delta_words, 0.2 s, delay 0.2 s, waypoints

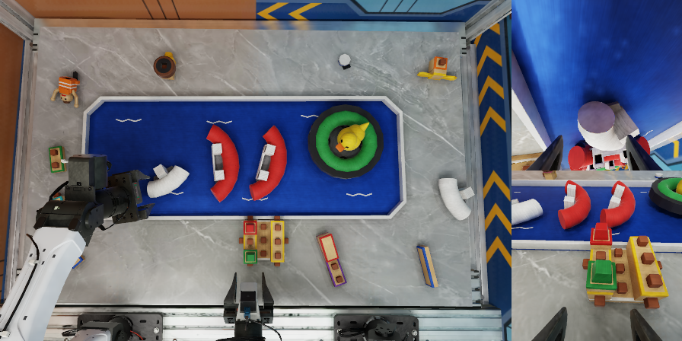R -9 788 -168, 1 50 86, 100 -1 0, 57. L -249 802 27, 33 92 20, -19 -15 97, 61. Camera 860, 1 100 10, 100 -1 0

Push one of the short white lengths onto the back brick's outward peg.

R right 2 down 15 away 23 tipleft 1 open 1 L right 7 down 27 away 3 ccw 1 open 1
